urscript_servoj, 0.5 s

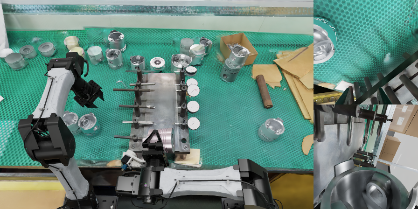R joints 86 114 93 -72 77 -10, 189 50 227, 97 -8 -23, 24 21 95, 84. L joints 6 108 103 -80 16 -43, 376 305 187, 12 -26 -96, 73 -63 26, 37. Camera -82 47 857, 56 1 -83, 2 -100 0
servoj([1.5027, 1.9884, 1.6230, -1.2562, 1.3380, -0.1779]) # right
rq_move(27) # right
servoj([0.1126, 1.8786, 1.8032, -1.3964, 0.2792, -0.7451]) # left
rq_move(154) # left

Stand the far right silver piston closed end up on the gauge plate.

servoj([1.4575, 1.9783, 1.5382, -1.1868, 1.3981, -1.2535]) # right
rq_move(139) # right
servoj([0.1317, 2.0079, 1.8388, -1.4206, 0.0036, -0.9482]) # left
rq_move(152) # left
